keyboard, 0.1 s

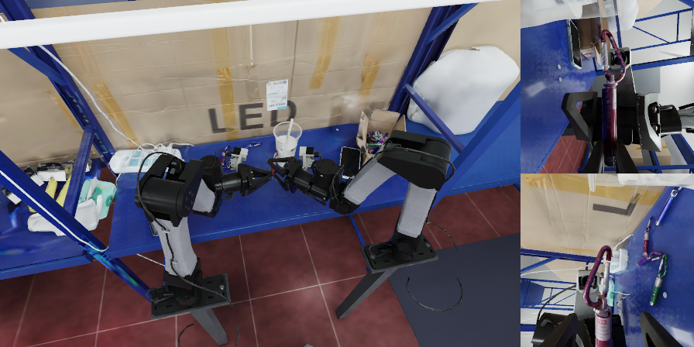R 38 684 563, -82 9 57, 17 98 9, 57. L 19 683 526, 96 7 27, 11 -98 -15, 12. Camera 815, 0 79 62, 100 1 0

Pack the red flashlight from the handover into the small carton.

R> x43 L> x12
